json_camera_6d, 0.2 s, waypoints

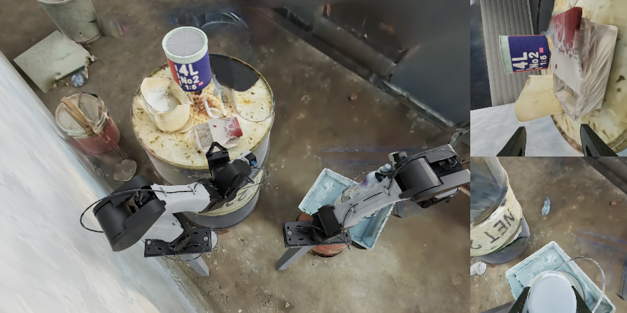R 528 63 1037, -26 -36 90, 95 -25 18, 34. L -61 -19 944, -19 -68 71, 13 70 70, 53. Camera 1816, -1 -47 -89
{"right": {"position": [0.528, 0.063, 1.037], "rotation": [-0.161, -0.899, -0.407, 0.951, -0.251, 0.179], "gripper": 0.034}, "left": {"position": [-0.061, -0.019, 0.944], "rotation": [0.972, -0.230, 0.048, 0.131, 0.700, 0.702], "gripper": 0.053}}

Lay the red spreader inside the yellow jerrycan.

{"right": {"position": [0.537, 0.061, 1.031], "rotation": [-0.156, -0.873, -0.463, 0.957, -0.250, 0.148], "gripper": 0.000}, "left": {"position": [-0.060, -0.011, 0.947], "rotation": [0.984, -0.159, 0.076, 0.059, 0.704, 0.707], "gripper": 0.053}}
